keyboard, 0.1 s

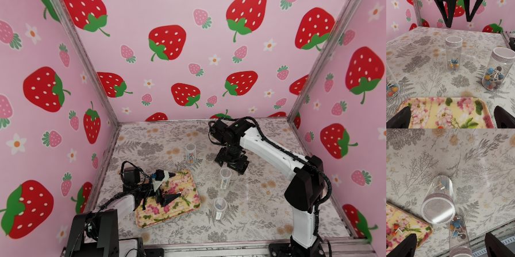R 145 691 396, 3 100 -2, 84 -4 -55, 80. L -93 732 345, 93 22 29, 30 0 -95, 93. Camera 866, -2 74 68, 100 2 0

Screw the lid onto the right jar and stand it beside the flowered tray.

R> r1 x1
